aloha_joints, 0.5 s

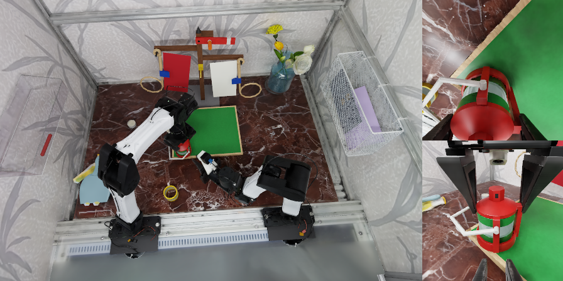R joints 65 104 24 72 20 3, 228 47 115, 70 70 -13, 71 -71 0, 21. L joints -35 108 96 -78 1 -80, 289 100 144, -1 -2 -100, 70 -71 1, 66. Camera -135 4 987, 45 -2 -89, -7 -100 -1
[-0.607, 1.878, 1.684, -1.368, 0.019, -1.393, 0.69, 1.137, 1.813, 0.417, 1.248, 0.347, 0.046, 0.22]

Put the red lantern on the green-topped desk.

[-0.603, 1.877, 1.674, -1.359, 0.006, -1.394, 0.58, 1.143, 1.863, 0.523, 1.162, 0.405, 0.054, 0.21]
